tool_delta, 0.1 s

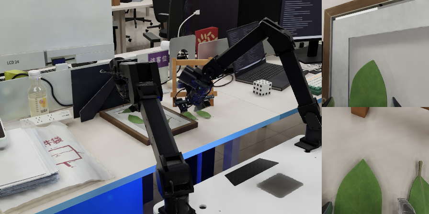R 109 609 1411, -24 82 52, 90 -1 43, 59. L -107 586 1420, 17 78 60, 55 43 -72, 51. Camera 627, 0 39 92, 100 0 0

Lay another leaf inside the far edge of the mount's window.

R495497510502500499501 L506494476502498499499
